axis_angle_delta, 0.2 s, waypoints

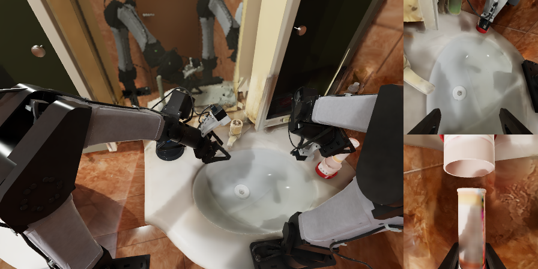R 223 -455 144, -16 -90 -42, 98 -18 1, 29. L 273 -98 112, -9 -85 -53, -94 -10 32, 70. Camera -51 3 557, 66 -8 -75, -11 -99 0

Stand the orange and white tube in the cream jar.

right position: 0.0 -0.1 -0.6; rotation: 0.20 -0.96 -0.21 0.1; gripper: 2.5
left position: 0.0 0.0 -0.1; rotation: 0.36 0.93 0.08 0.3; gripper: 7.0
